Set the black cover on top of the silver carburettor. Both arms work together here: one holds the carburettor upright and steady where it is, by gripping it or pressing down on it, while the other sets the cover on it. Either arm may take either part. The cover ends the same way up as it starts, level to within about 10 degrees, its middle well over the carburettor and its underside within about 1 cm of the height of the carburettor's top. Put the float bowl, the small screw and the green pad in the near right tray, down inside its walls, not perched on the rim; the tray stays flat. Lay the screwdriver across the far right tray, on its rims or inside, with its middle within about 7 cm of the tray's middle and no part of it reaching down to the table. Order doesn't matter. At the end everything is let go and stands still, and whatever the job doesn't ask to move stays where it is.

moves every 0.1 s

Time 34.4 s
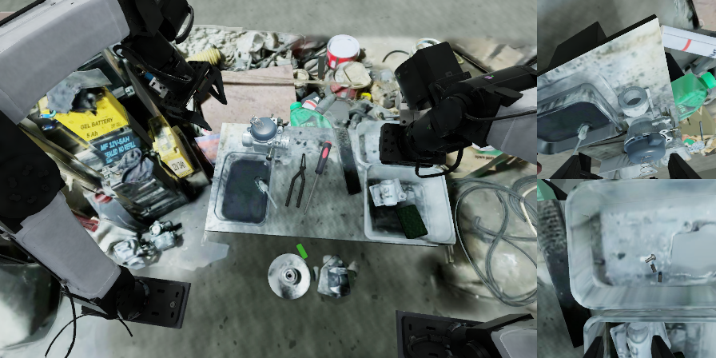C566 R554620313500597523599504484033 L465609333537593494546488588065

R518506513479525503490
R517515513477525504494
R513516513481522505491
R509515511485518505494
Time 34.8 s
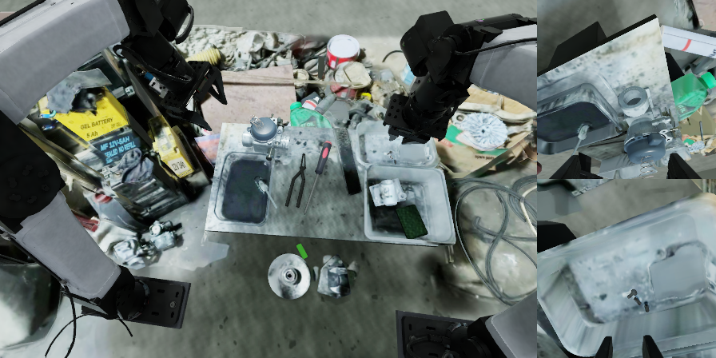C566 R560624323502600508591502460022 L465609333537593494546488588065

R505514503487514504500
R501516495490509503500
R498516490492505502500
R497516488494502502500
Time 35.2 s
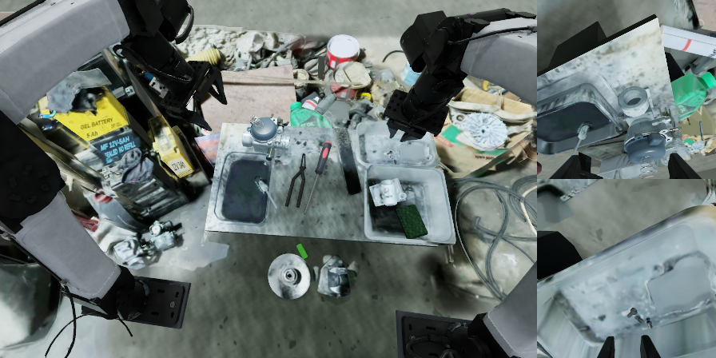C566 R561628326501600502587501451020 L465609333537593494546488588065

R497518488495501501500
R497520488495500501500
R497518489495500501500
R498516491495500501500
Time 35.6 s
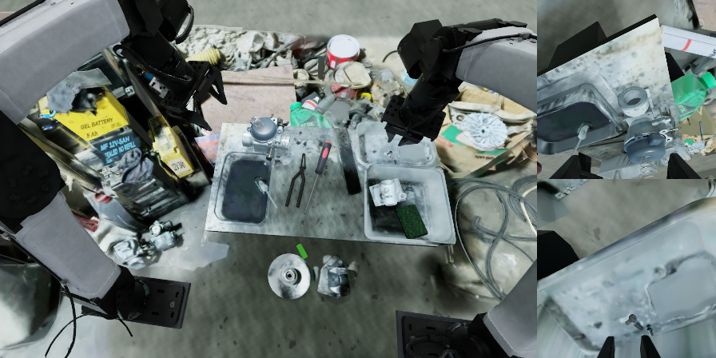C566 R561631325501600501587500450020 L465609333537593494546488588065

R498516491496500501500
R497517490496500501500
R497514489495500501500
R497511490495500501500
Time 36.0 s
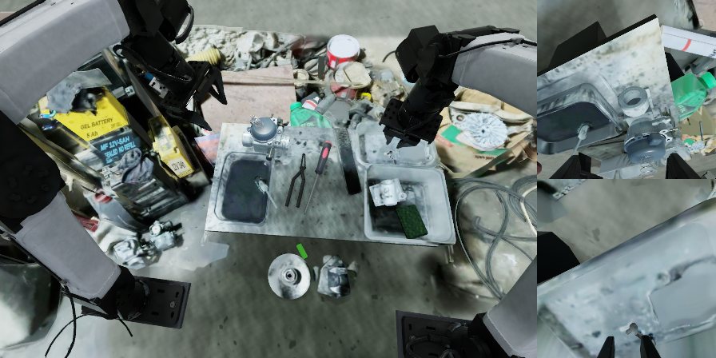C566 R561633325501600501587500450020 L465609333537593494546488588065

R498508491496500501500
R497507491496500501500
R497507490496499501500
R497507490496499501500
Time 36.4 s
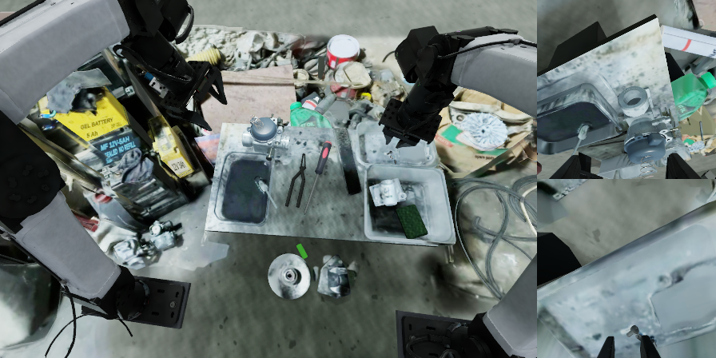C566 R561634326501600502587500450020 L465609333537593494546488588065

R498507490495499501500
R498507489495499501500
R498507489495499501500
R498506489495499501500
R498506489495499501500
R498506489495499501500
R498506489495499501500
R498506489495499501500
R498506489495499501500
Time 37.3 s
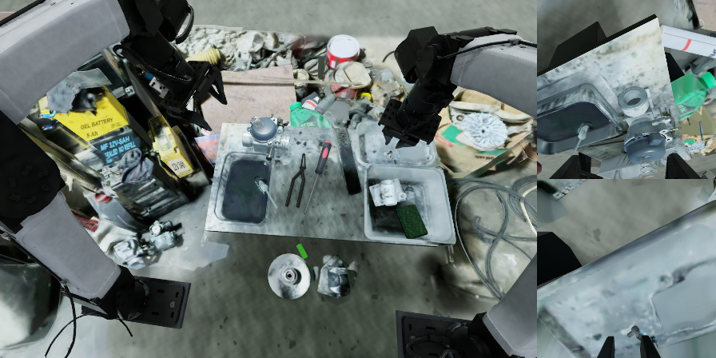C566 R561634326500600501587500450020 L465609333537593494546488588065

R498506490496500501500
R499504493497500501500
R499502495
R499501496
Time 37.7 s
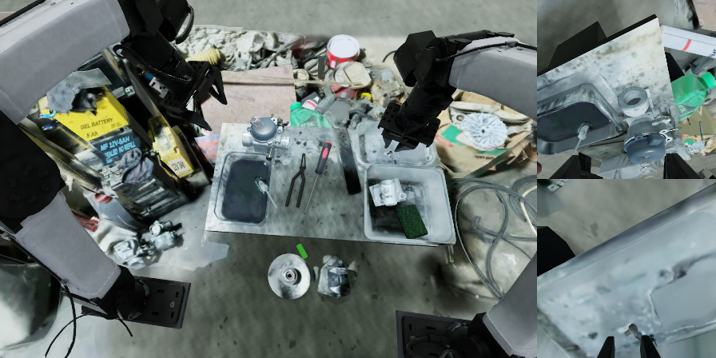C566 R561635324499600499587500450020 L465609333537593494546488588065

R499501496
R500501497
R500501497
R500501497
R500501497
R500501497
R502505496
R505508495
R504507496
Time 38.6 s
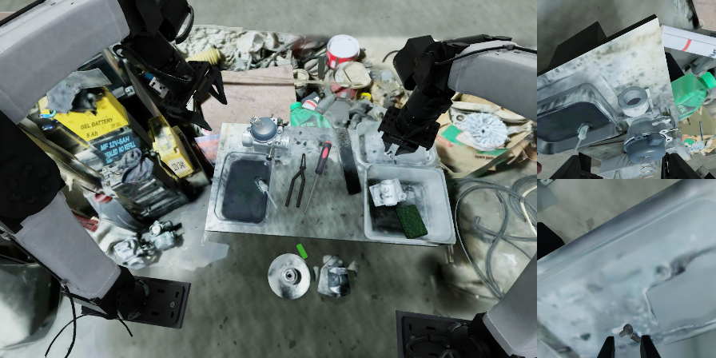C566 R561636322499600497586499450020 L465609333537593494546488588065

R503506500
R501505505
R500507505
R500509504
